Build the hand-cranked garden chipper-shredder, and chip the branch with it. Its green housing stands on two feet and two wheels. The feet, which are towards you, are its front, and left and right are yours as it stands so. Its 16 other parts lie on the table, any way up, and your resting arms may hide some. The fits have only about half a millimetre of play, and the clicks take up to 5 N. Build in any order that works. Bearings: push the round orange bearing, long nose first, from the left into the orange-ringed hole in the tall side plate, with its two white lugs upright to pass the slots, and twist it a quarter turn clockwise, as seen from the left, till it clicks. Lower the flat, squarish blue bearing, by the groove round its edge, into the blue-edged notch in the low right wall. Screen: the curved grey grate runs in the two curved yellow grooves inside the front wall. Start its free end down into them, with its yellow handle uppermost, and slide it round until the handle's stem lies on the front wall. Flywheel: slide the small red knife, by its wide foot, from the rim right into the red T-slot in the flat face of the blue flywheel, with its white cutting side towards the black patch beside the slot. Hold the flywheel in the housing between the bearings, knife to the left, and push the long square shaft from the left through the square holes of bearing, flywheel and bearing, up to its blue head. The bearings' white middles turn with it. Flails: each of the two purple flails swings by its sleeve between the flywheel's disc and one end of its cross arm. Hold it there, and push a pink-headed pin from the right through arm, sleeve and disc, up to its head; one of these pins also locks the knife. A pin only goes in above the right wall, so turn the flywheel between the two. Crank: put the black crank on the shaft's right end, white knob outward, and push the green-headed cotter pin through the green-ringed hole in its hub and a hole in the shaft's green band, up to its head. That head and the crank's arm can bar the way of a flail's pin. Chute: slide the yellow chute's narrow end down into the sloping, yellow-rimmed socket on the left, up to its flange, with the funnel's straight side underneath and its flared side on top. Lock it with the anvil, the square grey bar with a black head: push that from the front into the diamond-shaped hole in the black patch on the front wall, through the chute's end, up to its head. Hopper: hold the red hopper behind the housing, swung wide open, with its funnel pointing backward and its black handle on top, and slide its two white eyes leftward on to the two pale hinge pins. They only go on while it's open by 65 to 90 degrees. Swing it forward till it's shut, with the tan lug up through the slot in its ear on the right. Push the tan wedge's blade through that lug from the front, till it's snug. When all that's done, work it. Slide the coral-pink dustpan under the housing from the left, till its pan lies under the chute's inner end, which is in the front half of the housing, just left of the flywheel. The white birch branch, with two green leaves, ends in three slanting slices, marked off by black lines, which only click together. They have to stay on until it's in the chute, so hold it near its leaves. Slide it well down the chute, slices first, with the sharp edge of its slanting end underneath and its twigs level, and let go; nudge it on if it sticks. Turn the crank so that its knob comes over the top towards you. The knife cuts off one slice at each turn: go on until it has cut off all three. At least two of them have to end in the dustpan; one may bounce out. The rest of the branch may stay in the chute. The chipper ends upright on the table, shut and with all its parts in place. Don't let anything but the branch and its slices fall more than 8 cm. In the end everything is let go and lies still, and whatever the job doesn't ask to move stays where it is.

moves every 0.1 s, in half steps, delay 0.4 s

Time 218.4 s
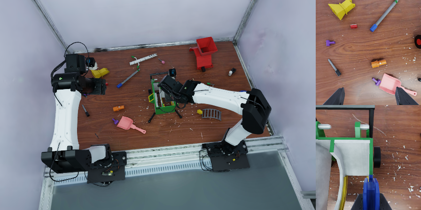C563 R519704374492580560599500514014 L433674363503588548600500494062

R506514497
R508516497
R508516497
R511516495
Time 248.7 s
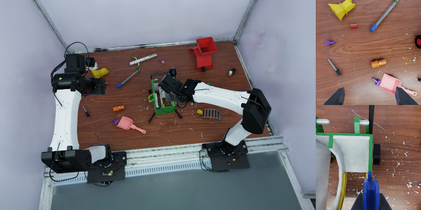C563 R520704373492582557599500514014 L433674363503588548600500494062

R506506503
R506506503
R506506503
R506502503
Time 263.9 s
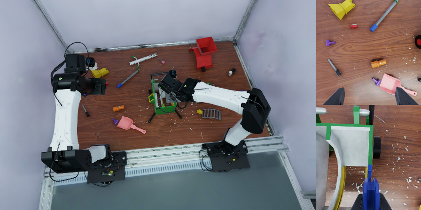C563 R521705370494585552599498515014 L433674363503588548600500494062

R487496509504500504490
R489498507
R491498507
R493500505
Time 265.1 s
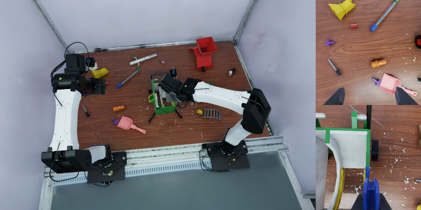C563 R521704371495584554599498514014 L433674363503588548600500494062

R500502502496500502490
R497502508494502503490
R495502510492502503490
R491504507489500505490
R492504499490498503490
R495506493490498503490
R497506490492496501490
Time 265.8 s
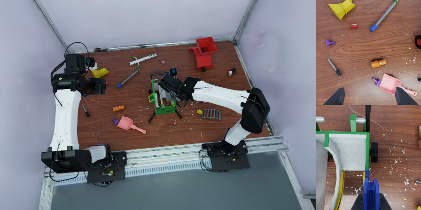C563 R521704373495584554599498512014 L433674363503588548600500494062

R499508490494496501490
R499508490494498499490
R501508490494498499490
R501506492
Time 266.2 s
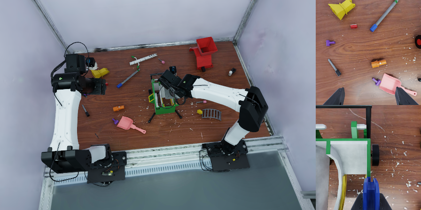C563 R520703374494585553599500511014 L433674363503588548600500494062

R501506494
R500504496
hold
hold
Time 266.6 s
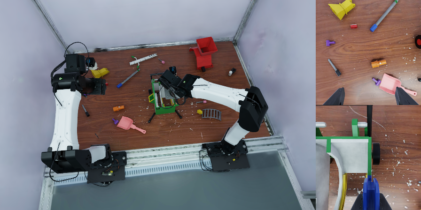C563 R520704373494586551599500512014 L433674363503588548600500494062

hold
hold
R498502498500498500490
R498502496
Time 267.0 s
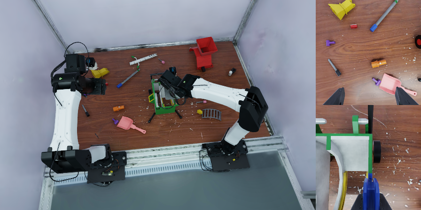C563 R520704373494586550599500512014 L433674363503588548600500494062

R498504496
R498504496
R498506496
R498506496
R498508498
R498508498
R498508498
R498508498
R498506498
R498504498
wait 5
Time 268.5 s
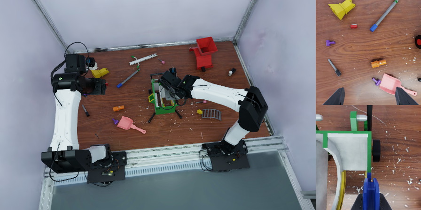C563 R520705373494587550599500512014 L433674363503588548600500494062

R500500500
R498502500
R498504500
R500504500
R500506500
R500506500
R498506500
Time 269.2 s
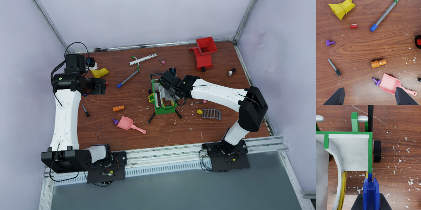C563 R520705373493586550599501512014 L433674363503588548600500494062

R500506500
R500504500
hold
hold
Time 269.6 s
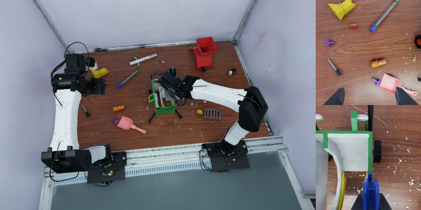C563 R520706373493586550599501512014 L433674363503588548600500494062

hold
R500508500500498498508
R500514498
R500514498
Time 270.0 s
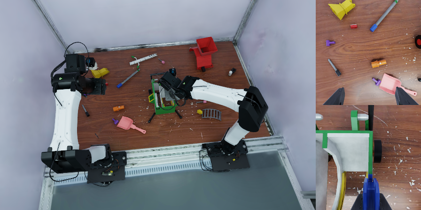C563 R520706373493586550599501512014 L433674363503588548600500494062

R502516496498500498500
R502518496
R502518496
R502514496
R502510496
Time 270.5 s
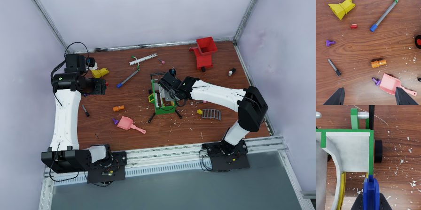C563 R520708373493586550599501513014 L433674363503588548600500494062

R502506496
R502506496
R502506496
R502506496
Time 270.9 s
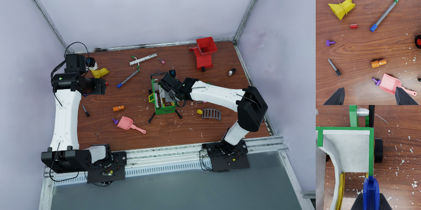C563 R520709373493586550599501513014 L433674363503588548600500494062

R502504496
R502504496
R502504496
R502504496
R502504496
R502504496
R502504496
R502504496
R502504496
R502504496
R502502498498500500490
hold
R502502498498500500515
R502502498498500500515
R500500500498500500512
R495492508
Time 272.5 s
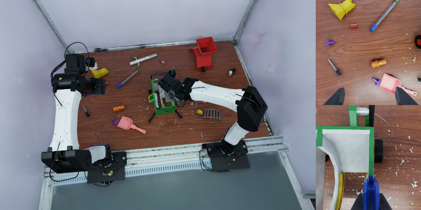C563 R520709373493586550599500513014 L433674363503588548600500494062

R491484511507500507500
R491482511507500507500
R491484511507500507500
R493484511506500505500
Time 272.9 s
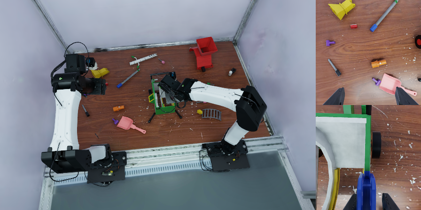C563 R521712371496588547599498514028 L433674363503588548600500494062

R493486509506500505500
R495486508
R497488506
R499488506
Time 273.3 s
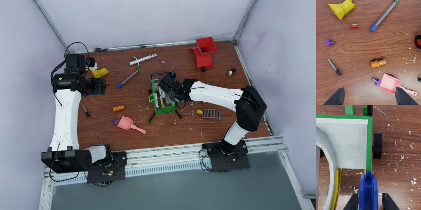C563 R521712372495588548599499514028 L433674363503588548600500494062

R500490504
R500492502
R500494502
R502496502
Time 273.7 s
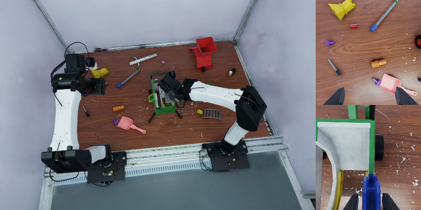C563 R520711372493587549599500514028 L433674363503588548600500494062

R500498502
hold
hold
hold
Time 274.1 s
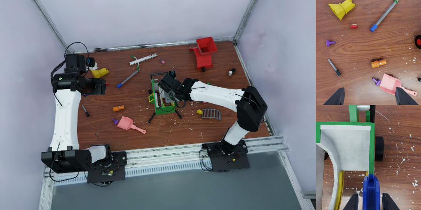C563 R520710372493587549599500514028 L433674363503588548600500494062

hold
hold
R503482490
R506464482
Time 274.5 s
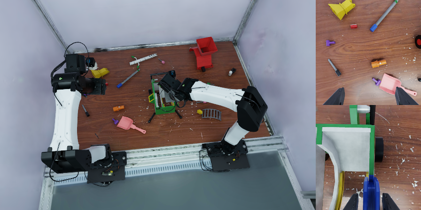C563 R520710373493586550599500514028 L433674363503588548600500494062

R509450473500498500500
R511446465498494498500
R528450458496482496507
R544454456495470491507
R567466452493460491509
R579480449491454489506
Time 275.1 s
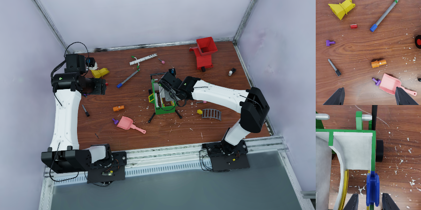C563 R519702371490585551599502516028 L433674363503588548600500494062

R574504455487458487500
R572520458485458485506
R572528458485456487506
R580532457485456487500
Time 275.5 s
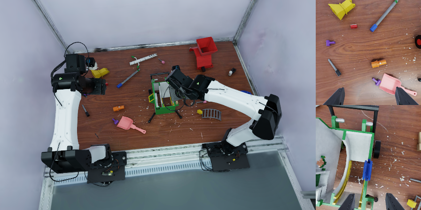C563 R527691366481583552596503530039 L433674363503588548600500494062

R582530457487454491505
R576532459487452493505
R566540460487454493500
R560544459485454493505
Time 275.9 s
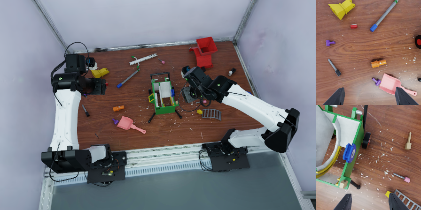C563 R541690363478585548590499544044 L433674363503588548600500494062

R560546459484452495505
R541542464486458499500
R540544461486456501500
R540544461486452503500
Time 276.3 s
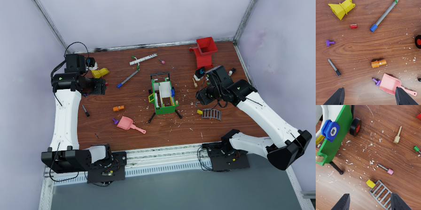C563 R556691360474585545583495556050 L433674363503588548600500494062

R552550463486454503506
R548552462488450503506
R538554461487446507507
R535554463489446509500
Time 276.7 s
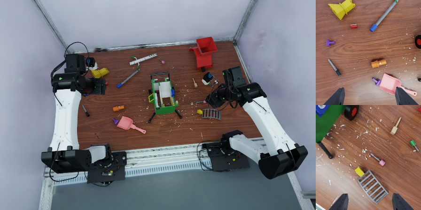C563 R566694359473587541576494564052 L433674363503588548600500494062

R533562465487444511506
R531564467489442511500
R525570470491440513508
R516570473493442513506
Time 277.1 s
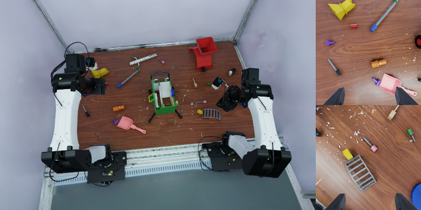C563 R581700356472590534565492575061 L433674363503588548600500494062

R504562476495450516500
R490554481499454514505
R481548486499460514505
R475546486497466514500
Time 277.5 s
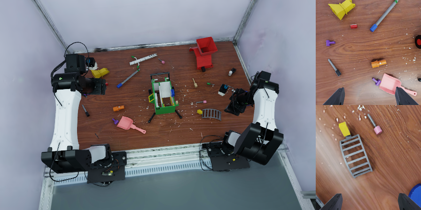C563 R591711354467592520547497588070 L433674363503588548600500494062

R477542486495474514500
R477530484495484514500
R473526484493490515500
R470524481491492515500
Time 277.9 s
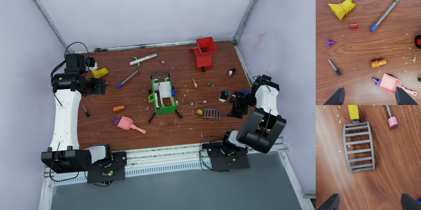C563 R593718354463592514528496596074 L433674363503588548600500494062

R466526481489494515500
R464528479489496515500
R466528479489496515500
R468526479489498515500
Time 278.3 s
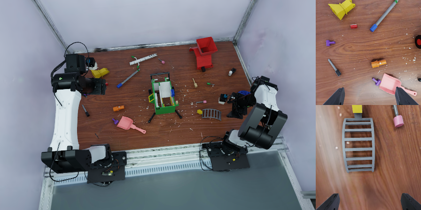C563 R594721355463592514522494597074 L433674363503588548600500494062

R470520479489500515500
R470514477489500515500
R472512477487502515500
R472510475486502517500
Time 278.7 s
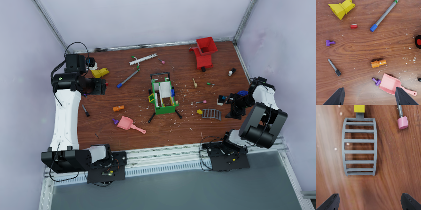C563 R592723355463592513519494598074 L433674363503588548600500494062

R472510475486502517500
R472510473486502517500
R474508476487502515500
R478502482491502513500
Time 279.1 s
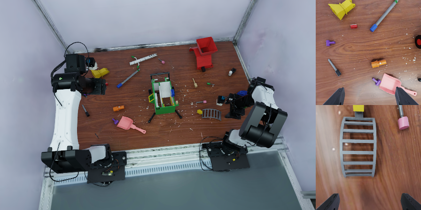C563 R592724355463592513518493598074 L433674363503588548600500494062

R485498491495502510500
R490498495497502506500
R494500497
hold
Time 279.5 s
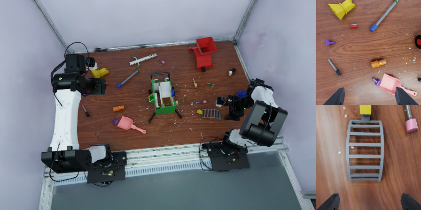C563 R590725353459591509518499598074 L433674363503588548600500494062

hold
hold
hold
R492514503
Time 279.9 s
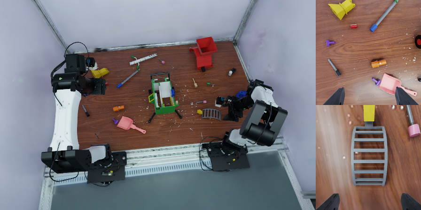C563 R589725352456590508519500598074 L433674363503588548600500494062

R486526503
R486530505
R491528513
R496524520508502497500
R496520520508502497500
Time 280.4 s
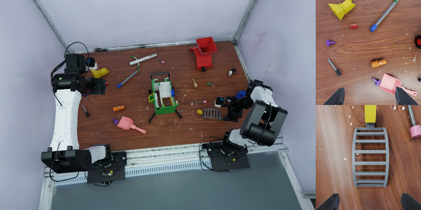C563 R587727351456589506518502598074 L433674363503588548600500494062

R500514518508502497500
R500512518506502499500
R501514516506500499500
R499518514
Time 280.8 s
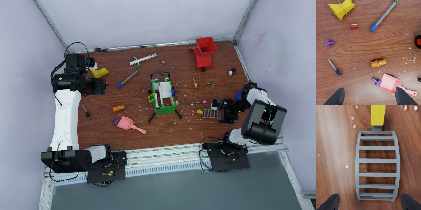C563 R584731351456590505518503598074 L433674363503587548600500494062

R497516514506500499500
R499510516506500497500
R503504516506502497500
R505502514506502499500
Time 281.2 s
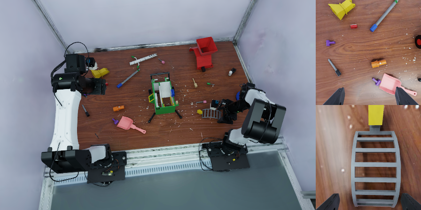C563 R584733351456589506518503598074 L433674363503587548600500494062

R505502512506502499500
R505502511
R505500511
R505500509
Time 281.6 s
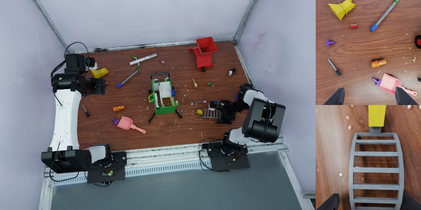C563 R583735352456590506518502598074 L433674363503587548600500494062

R503500506
R502500504
hold
hold
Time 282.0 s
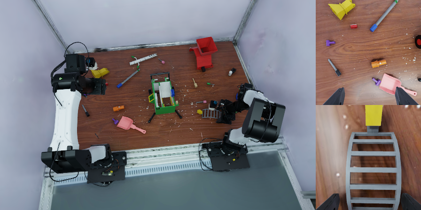C563 R583735352456590507518501598074 L433674363503587548600500494062

R500500498500500500460
R500500498500500500460
R500500498500500500460
R500500500500500500460
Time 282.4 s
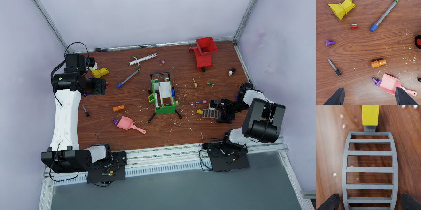C563 R583735353457590508518500598074 L433674363503587548600500494062

R500498500500500500460
R502498500500500500460
R502500500
R500498500
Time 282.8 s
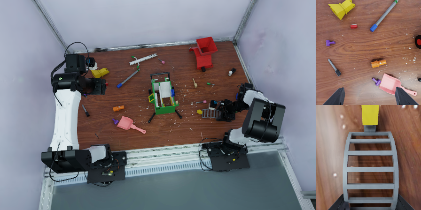C563 R583735353456590508518500598053 L433674363503587548600500494062

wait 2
R502476500 L523494510503508494500
R502452498 L544488520503516488500
R493424505504508502490 L564478530506522482492
R485408509510514505490 L577470537508526479492
R476414504507518509490 L573468535508524477495
R462418503505522512490 L573464535508524477500
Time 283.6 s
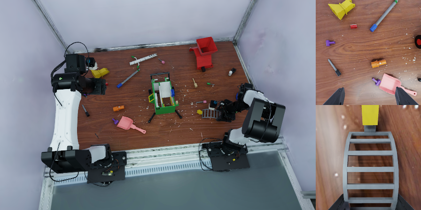C563 R583733353456589508519501598053 L435674364505587548600499492062

R451422508503522516490 L573462537508524477500
R445418513505524516490 L577460537508526475500
R461438512503520512490 L556472527508520481500
R456442518503520512490 L560470528508520479492
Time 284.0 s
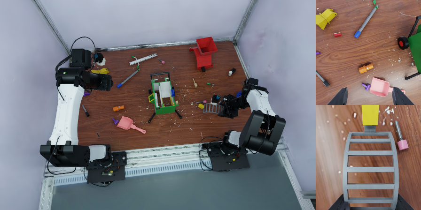C563 R582722355457589517525493597053 L444672368517586548598492481054

R448442521503522512490 L568464530508524477492
R443438527507520511490 L575458535508526477500
R441430533511524511490 L581458537508528475500
R440430543513528511490 L583460536508528475500
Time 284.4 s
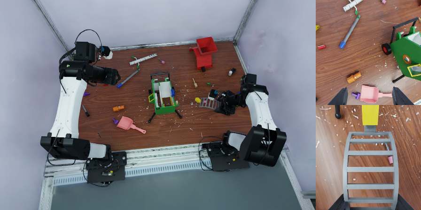C563 R575711356453585524534492594053 L453667373531582548594483470051

R446438545513528509490 L578464531508528475500
R445438551515530507490 L576466531508528475493
R443436555517532508490 L576468529508528475493
R436432560519532510490 L579468531510528475500
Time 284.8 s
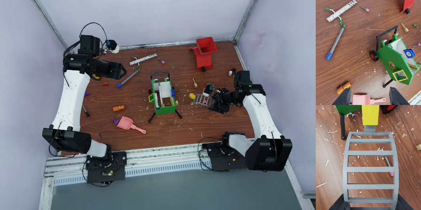C563 R564703356450583526538494592053 L464662378544577546587474458047

R434430564521536510490 L580476529510530475495
R431432570521536512490 L580480529510530473495
R427432572523538512490 L578484529510530473500
R450442564523532512490 L560482522510524479500
